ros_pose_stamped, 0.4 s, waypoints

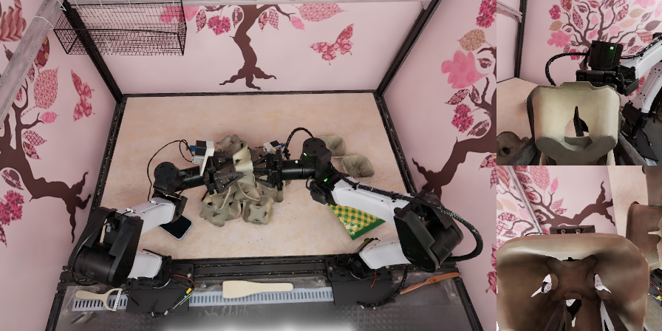R 235 24 236, 4 99 -10, -26 -8 -96, 29. L 247 62 246, 17 -98 11, -96 -13 26, 61. Camera -126 47 917, 49 -2 -87, -4 -100 0
right_pose: {position: {x: 0.2348, y: 0.0238, z: 0.2364}, orientation: {x: -0.732, y: 0.111, z: 0.075, w: 0.668}}
right_gripper: {position: 0.0289}
left_pose: {position: {x: 0.2468, y: 0.0619, z: 0.2462}, orientation: {x: 0.562, y: -0.358, z: 0.502, w: 0.552}}
left_gripper: {position: 0.0612}

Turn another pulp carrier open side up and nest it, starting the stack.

right_pose: {position: {x: 0.2469, y: 0.0319, z: 0.2427}, orientation: {x: -0.726, y: 0.119, z: 0.056, w: 0.675}}
right_gripper: {position: 0.0434}
left_pose: {position: {x: 0.2473, y: 0.0619, z: 0.2452}, orientation: {x: 0.561, y: -0.358, z: 0.503, w: 0.552}}
left_gripper: {position: 0.0574}
